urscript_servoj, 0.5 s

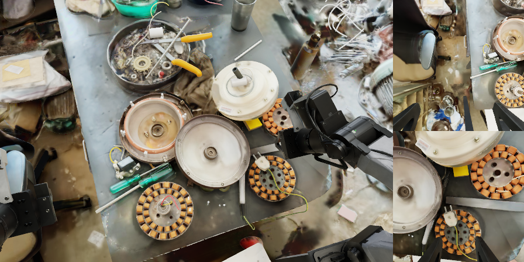R joints 16 77 60 -48 -1 17, 301 -216 151, 39 14 -91, 1 -99 -15, 42. L joints 11 76 100 -83 6 12, 277 353 330, 51 2 -86, -2 -100 -4, 92. Camera 77 84 924, 37 -11 -92, -28 -96 0
servoj([0.2820, 1.3491, 1.0547, -0.8399, -0.0110, 0.3041]) # right
rq_move(137) # right
servoj([0.1984, 1.3186, 1.7388, -1.4516, 0.0970, 0.2097]) # left
rq_move(0) # left

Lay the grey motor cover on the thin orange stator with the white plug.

servoj([0.3636, 1.4730, 0.9965, -0.6167, 0.0068, 0.4104]) # right
rq_move(170) # right
